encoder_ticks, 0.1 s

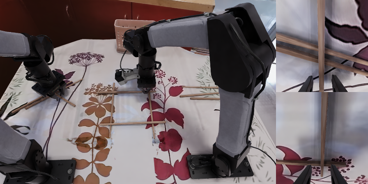R joints 36 115 85 -61 1 -54, 297 -58 40, -2 -2 -100, 100 1 -2, 32. L joints 3 98 57 -48 1 -55, 285 298 18, 1 0 -100, 85 -53 1, 32. Camera -80 -2 545, 58 -4 -82, -4 -100 2
2461,3358,3017,1357,2057,1428,32,2083,3168,2702,1504,2057,1421,32

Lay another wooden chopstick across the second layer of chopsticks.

2397,3272,3036,1263,2062,1374,33,2077,3170,2698,1505,2051,1426,0
